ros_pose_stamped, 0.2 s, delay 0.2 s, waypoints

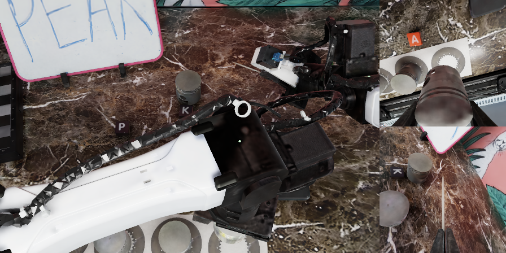R 442 -137 125, 53 65 -55, 85 -33 42, 2. L 144 -54 162, 1 -3 -100, -28 -96 3, 59. Camera 5 0 713, 48 2 -88, 1 -100 -2
right_pose: {position: {x: 0.4420, y: -0.1374, z: 0.1248}, orientation: {x: -0.668, y: -0.574, z: -0.466, w: 0.085}}
right_gripper: {position: 0.0023}
left_pose: {position: {x: 0.1443, y: -0.0539, z: 0.1617}, orientation: {x: 0.990, y: -0.140, z: 0.005, w: 0.016}}
left_gripper: {position: 0.0590}

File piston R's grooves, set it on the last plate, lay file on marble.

right_pose: {position: {x: 0.4647, y: -0.1916, z: 0.0919}, orientation: {x: -0.888, y: -0.303, z: -0.338, w: 0.078}}
right_gripper: {position: 0.0000}
left_pose: {position: {x: 0.1259, y: -0.0687, z: 0.0771}, orientation: {x: 0.994, y: -0.105, z: -0.013, w: -0.005}}
left_gripper: {position: 0.0186}
